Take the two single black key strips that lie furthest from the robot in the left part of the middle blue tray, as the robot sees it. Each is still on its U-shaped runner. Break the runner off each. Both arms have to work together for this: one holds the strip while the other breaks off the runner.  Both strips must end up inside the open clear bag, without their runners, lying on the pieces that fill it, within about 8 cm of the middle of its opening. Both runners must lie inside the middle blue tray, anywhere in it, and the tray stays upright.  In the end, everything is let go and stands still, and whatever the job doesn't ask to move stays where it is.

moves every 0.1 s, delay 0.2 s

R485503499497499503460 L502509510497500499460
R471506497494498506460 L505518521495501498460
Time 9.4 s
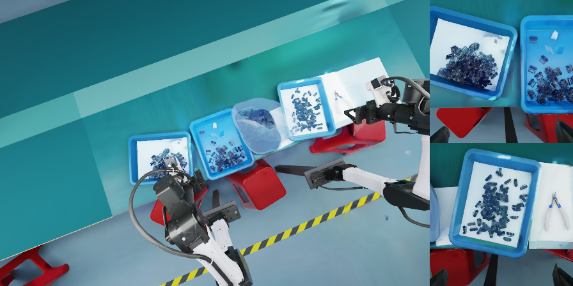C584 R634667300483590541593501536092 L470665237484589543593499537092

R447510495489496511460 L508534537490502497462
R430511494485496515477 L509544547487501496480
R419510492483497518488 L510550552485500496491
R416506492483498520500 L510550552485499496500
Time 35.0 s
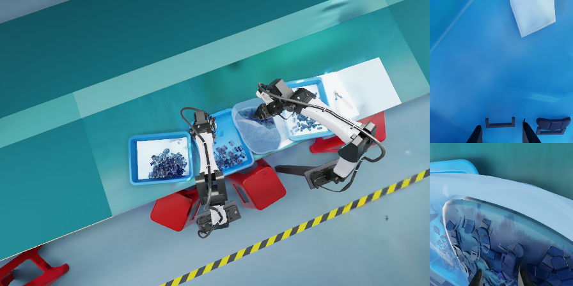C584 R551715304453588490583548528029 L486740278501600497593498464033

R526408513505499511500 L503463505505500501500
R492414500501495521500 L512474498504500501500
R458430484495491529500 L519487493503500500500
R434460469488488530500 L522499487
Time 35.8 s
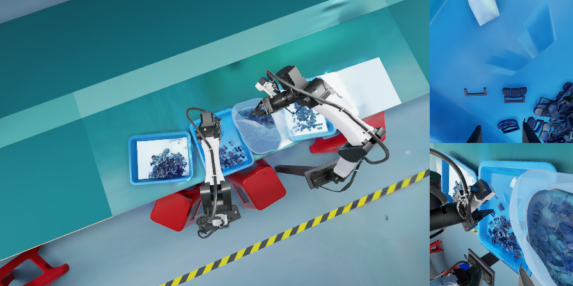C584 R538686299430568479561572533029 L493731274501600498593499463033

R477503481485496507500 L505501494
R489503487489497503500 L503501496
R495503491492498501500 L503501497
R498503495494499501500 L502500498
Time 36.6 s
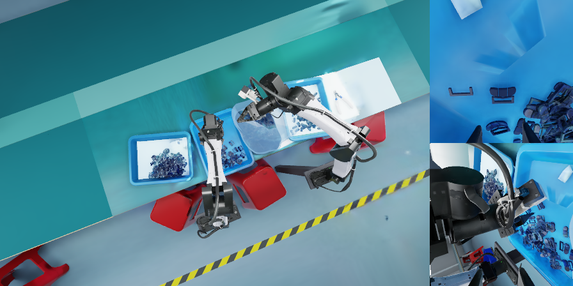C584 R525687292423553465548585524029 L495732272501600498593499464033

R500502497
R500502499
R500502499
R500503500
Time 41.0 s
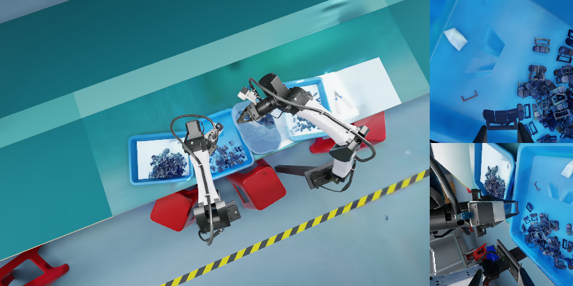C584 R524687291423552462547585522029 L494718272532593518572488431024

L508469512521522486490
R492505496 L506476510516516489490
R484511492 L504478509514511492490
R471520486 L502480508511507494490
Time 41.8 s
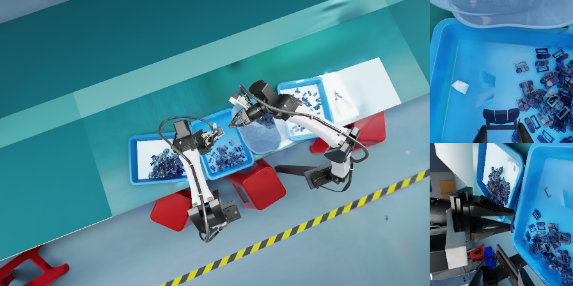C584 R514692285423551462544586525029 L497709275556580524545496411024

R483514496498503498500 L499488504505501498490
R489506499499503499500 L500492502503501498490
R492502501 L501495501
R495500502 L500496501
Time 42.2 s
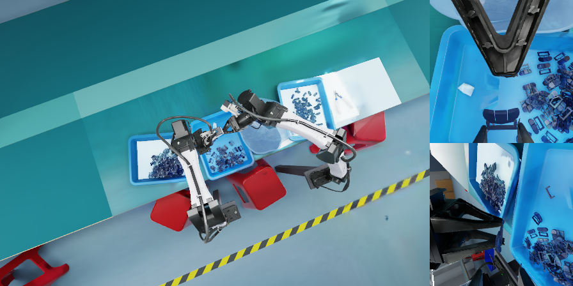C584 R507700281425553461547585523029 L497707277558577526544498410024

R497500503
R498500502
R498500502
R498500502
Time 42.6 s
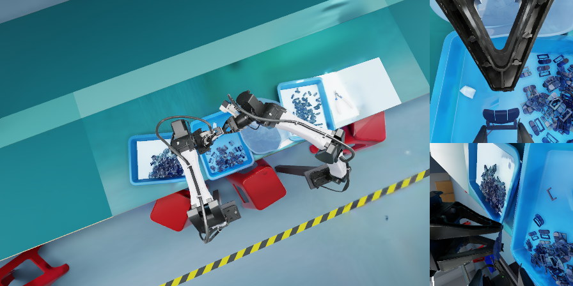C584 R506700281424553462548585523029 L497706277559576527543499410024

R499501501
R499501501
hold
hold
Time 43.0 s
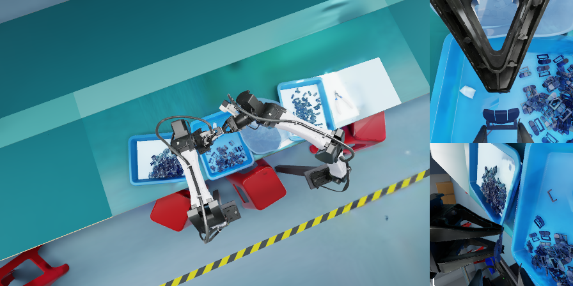C584 R506700281424552462547585522029 L497706277559576527543499410024

hold
R496502497
R492502493
R488505491
R486506490
R488506493
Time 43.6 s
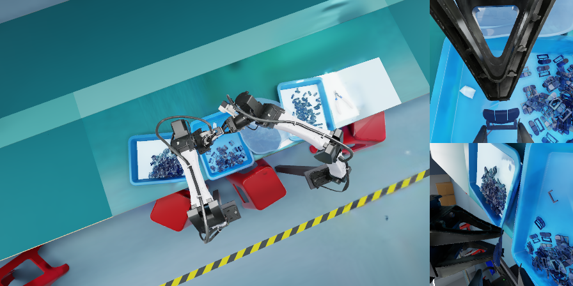C584 R504701280424553462548585522030 L497706277559576527543499410024

R491507496
R494505500
R497503501
R498500501
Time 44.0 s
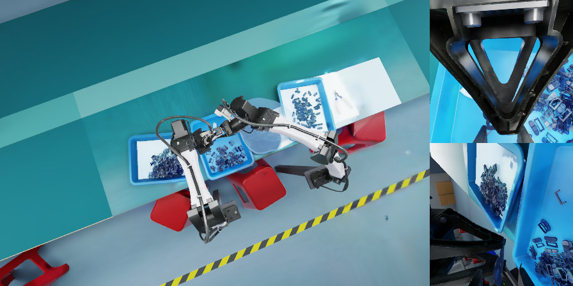C584 R500704277424553462548585522030 L497706277559576527543499410024

hold
hold
hold
R500499500500500500471
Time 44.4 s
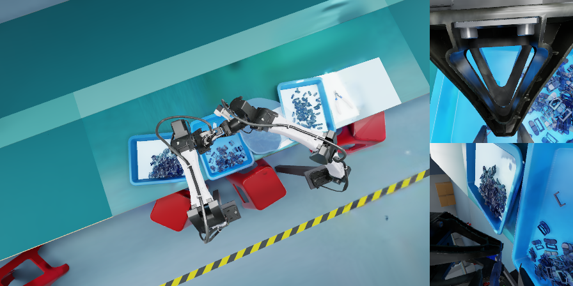C584 R500705277424553462548585522030 L497706277559576527543499410024

R500499500500500500471
R500499500500500500491
hold
hold
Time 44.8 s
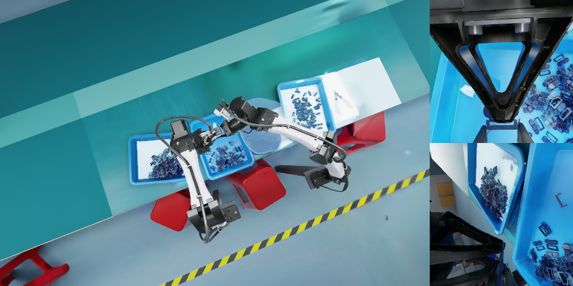C584 R500704277424553463548585522005 L496706277558577527544499410024

hold
L501501500502500497490
L501501500503500494490
L503501498506500487490
L503502498509500480490
L504503498511501476490
L505503499512501475490
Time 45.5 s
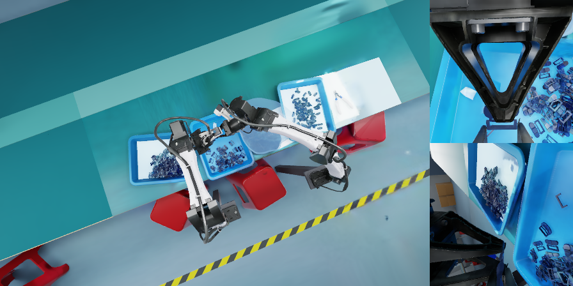C584 R499704278423552463547585523005 L496706277562572530544499410024

L504504500512501475490
R501502501 L503505499512501476490
L500507498510502481490
L497508497508501486490
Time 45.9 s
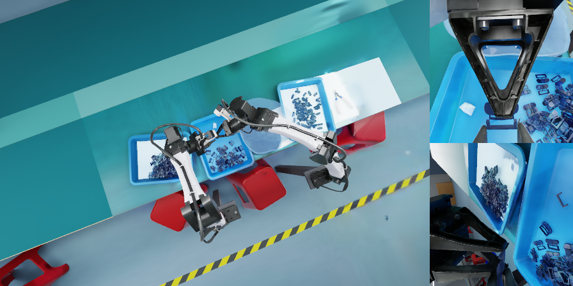C584 R500704277424552462547585522005 L496706277576554536545498410024

L496508496506501491490
L499507496504501494490
L501508496502501496490
L501509496501501496490
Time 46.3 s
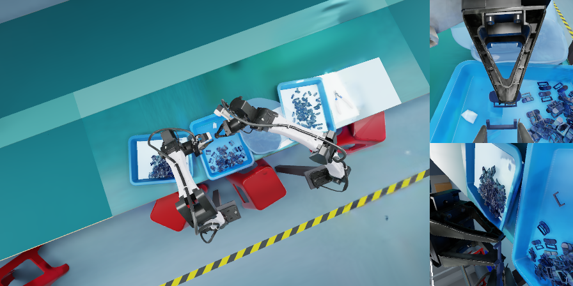C584 R500704277424553463549585522005 L494707277581543540544500410024

L502509496499500496490
L501509496499500496490
L502508497499500496490
L502508497499500496490
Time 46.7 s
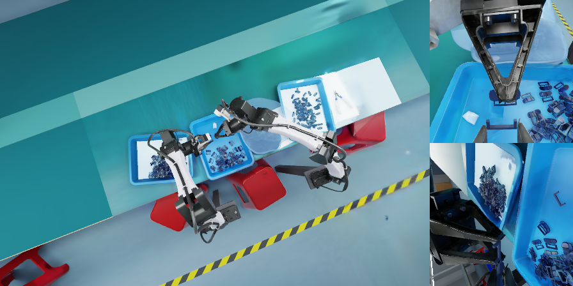C584 R500704277424553462548585522005 L494707276582541540543501410024

L502508496498500497490
L502505497
L501502498
hold
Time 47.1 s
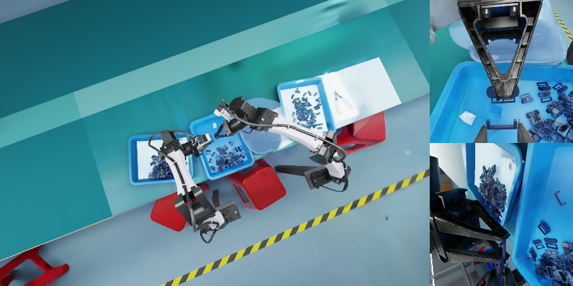C584 R500704277424553462548585522005 L494709276583540540543500410024

hold
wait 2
R511492505 L500503502496497504490
R522485511 L500506504491494509490
R540473516501500499496 L501509506482488515490
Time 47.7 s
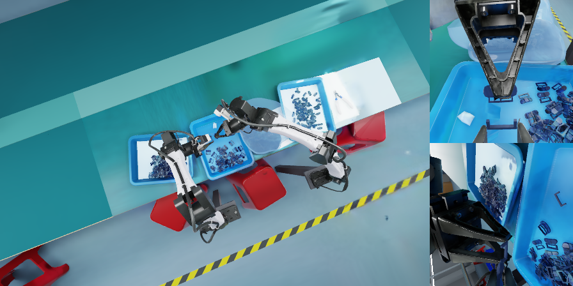C584 R500704277424553462548585522005 L495709276583539540543499410024

R557457526 L502506507476484521490
R567445532508502500496 L505506509472481525490
R571445530511502498496 L502510509470478526490
R572458526514502493496 L497515509469476528490
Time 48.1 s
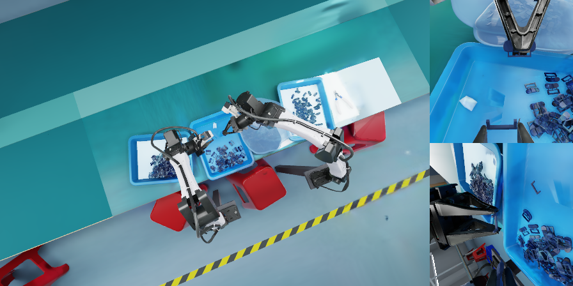C584 R512703283428557461555582518005 L495714278573555541552494415024

R573472525517503488496 L492513511471475530490
R574483528519504484496 L488508516475476532490
R577487530522505482496 L486509519476476533490
R578494532523505480496 L486518518475475533490
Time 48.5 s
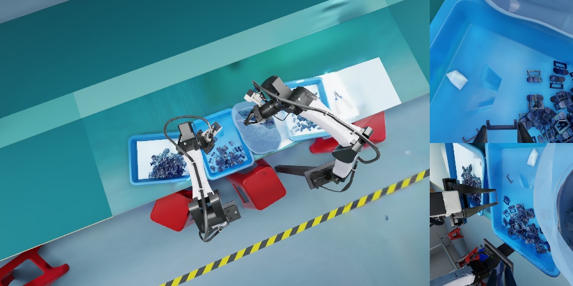C584 R535692291434567468565574520005 L498719279550582528568483429024

R579501532524506478496 L486521518476476534490
R558526526520505480496 L486524517481478531490
R537547520516504481496 L485526518487481529490
R514555510510502486496 L486524514494486521490
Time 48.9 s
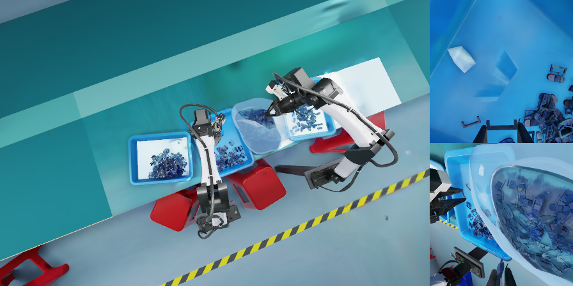C584 R556692300446583485579556527005 L498727282522597506583485447024

R503551502506501490496 L488521512499491515490
R497539498504500493496 L491513510502495510490
R496535493501500494496 L494511508503497508490
R499526494499501495496 L497510504501498507490
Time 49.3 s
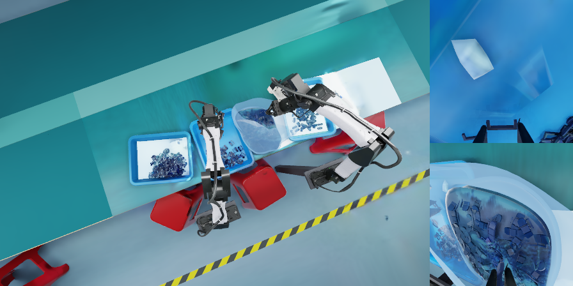C584 R560707306454589496584545531005 L496737284506600497591493458024

R502520495499502495496 L498508502500499506490
R504512496500502496496 L498504503501499506490
R504509495500501496496 L498502503501500505490
R505508495499501496496 L499501503501500505490
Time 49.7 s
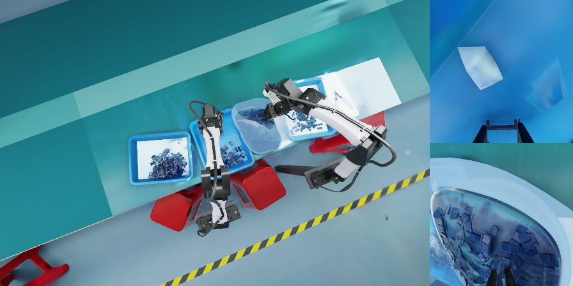C584 R557713305455589496584544531005 L496740285505600497591494460024

R505507495500501496496 L499500504501500505490
R505507495500501496496 L499500504501500505490
R505507495500501496496 L499500504501500505490
R504504496500501497496 L499500504501500505490
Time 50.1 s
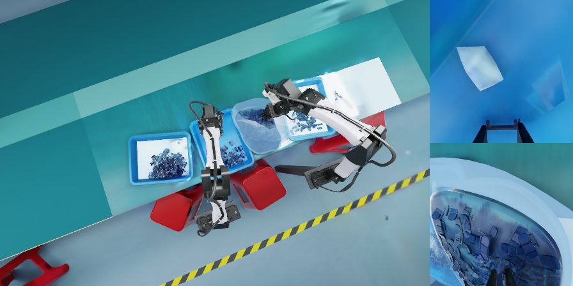C584 R557714305456590496585543531005 L495740284505600497591495460024

R503501498 L499500503501500503490
R502500499 L499500502
R501499499 L499499502
R501498499
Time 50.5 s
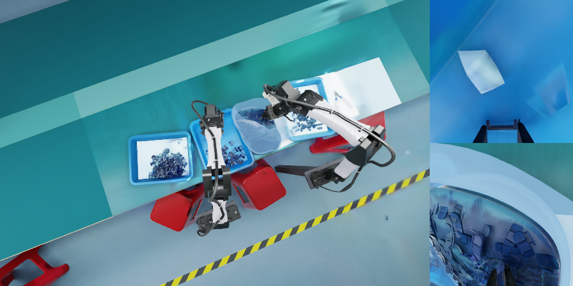C584 R558716304458591496586541531005 L495740285501600498591498459024

R500497500
R500497500
R500496500
R500497500
R500497500
R500496500
R500497500
R500496500
R500497500
R500497500
R500497500
R500498500
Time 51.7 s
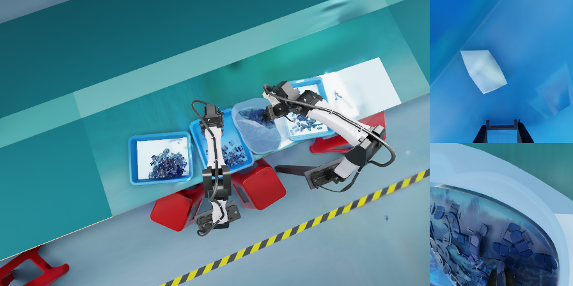C584 R559716304459591496586540530005 L495740285500600498591499460024

hold
hold
hold
hold
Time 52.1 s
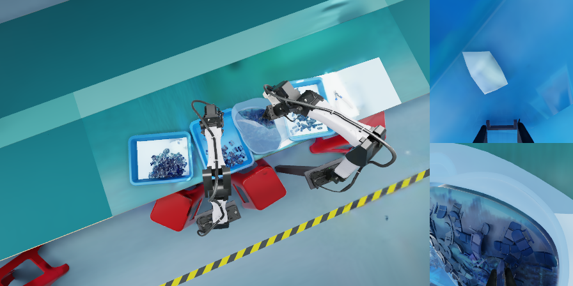C584 R559715304459591497586540530005 L495740285500600498591499459024

R500499500500500500516 L500500500500499500514
R500499500500500500516 L500499499500499500509
R501495501500500500512 L500496499500500500506
R503491501 L500493499
R507478503 L500476500504500501500
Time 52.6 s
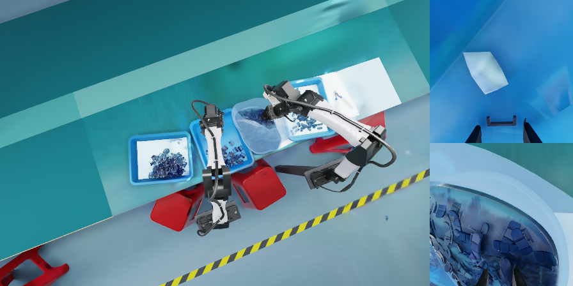C584 R559716304459591496587540530019 L495740286500600498592499460034

R511464506 L500459501508500501500
R514448509503500504500 L500443502512500501500
R517439512504500505500 L500430503516500501500
R517442513505500505500 L500437502514500501500
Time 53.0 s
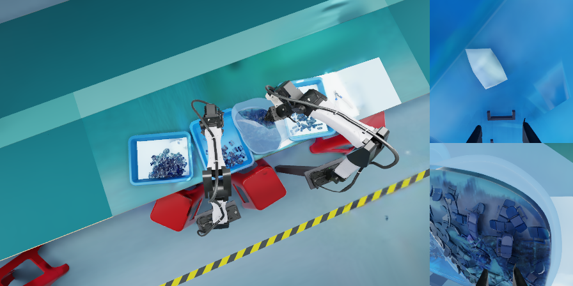C584 R563711301463592493588538529020 L495737286500600500592500460033

R514449512504499505500 L501451498510500501500
R511462509503498504500 L501468498506500501500
R508472509503498504500 L501475499505500501500
R504482508502499503500 L501479500505500500500
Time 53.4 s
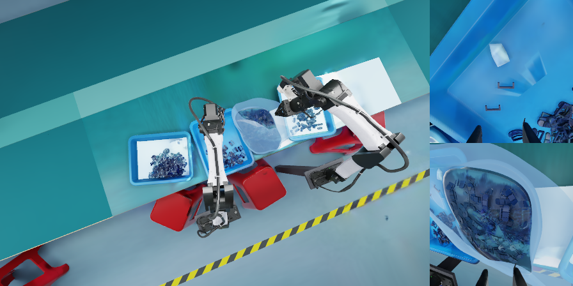C584 R569693302461592495588538529020 L495721286499599511591505460033

R502487507502499503500 L501480500505500500500
R500491507501499503500 L501480500505500500500
R500495507 L500481500505500501500
R499496507 L500481500505500501500
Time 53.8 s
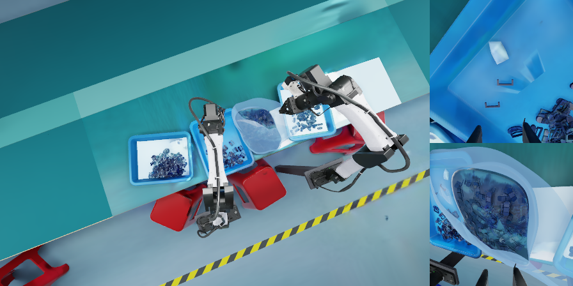C584 R571688303460592496587539530020 L495720286499599511592505460033

R499498507 L500484500504500500500
R499498507 L501492499
R499498507
R499501506 L500502499
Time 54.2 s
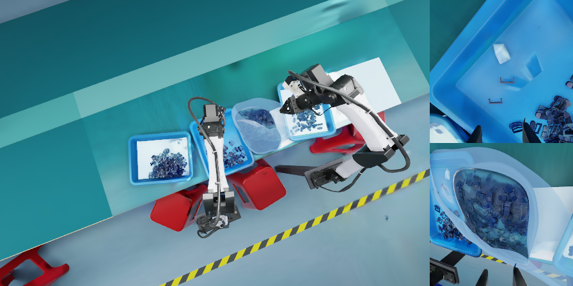C584 R571687303460591496587540531020 L495715286499599516591508460033

R499504503 L500502499
R499506502 L500502499
R499505502 L500502499
R499504501 L500502499
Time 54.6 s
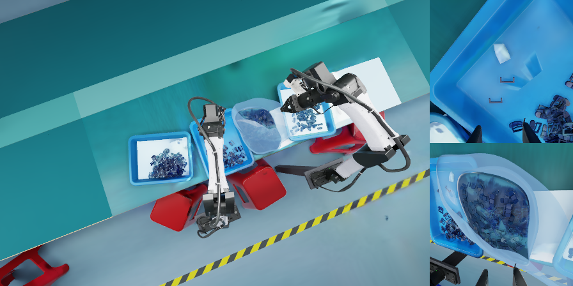C584 R571686304458591496586541531020 L495715286499599516591508460033

L500502499
L500502499
L500502499
L500502499
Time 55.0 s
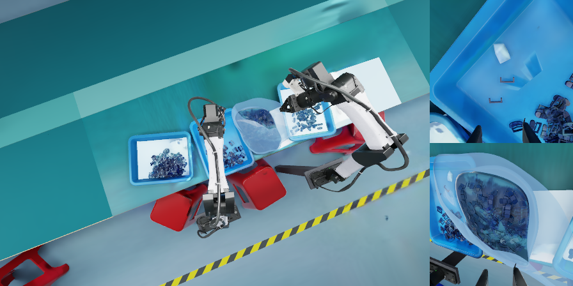C584 R571687305458591496586541531020 L495715286499599516591508460033

L500502499
L500502499
L500502499
L500502499
hold
L500502499
L500502499
L500502499
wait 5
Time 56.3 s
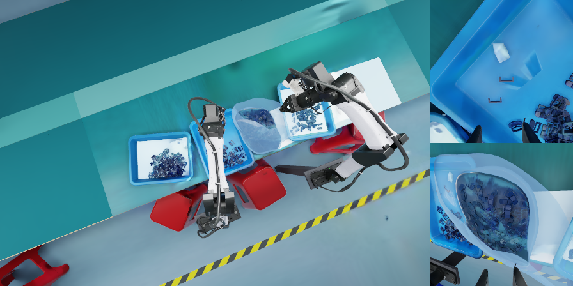C584 R571687305458591496586541531020 L495715286499599516591507460033

hold
hold
hold
hold
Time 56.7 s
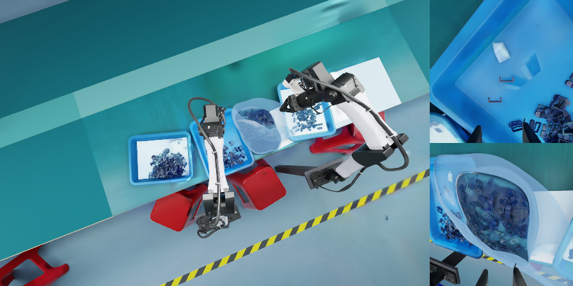C584 R571687305458591496586541531020 L495715286499599516591507460033

hold
hold
hold
hold
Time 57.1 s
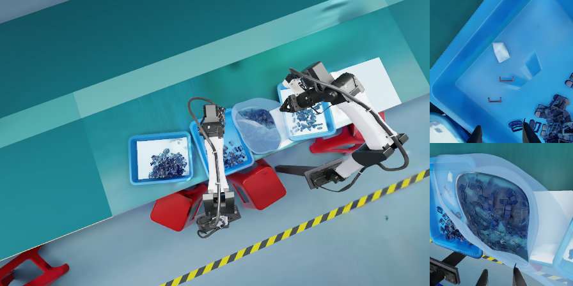C584 R571687305458591496586541531020 L495715286499599516592507460033

hold
hold
hold
hold
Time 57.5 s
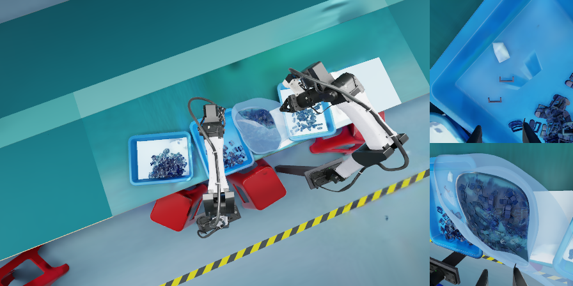C584 R571687305458591496586541531020 L495715286499599516592507460033

done
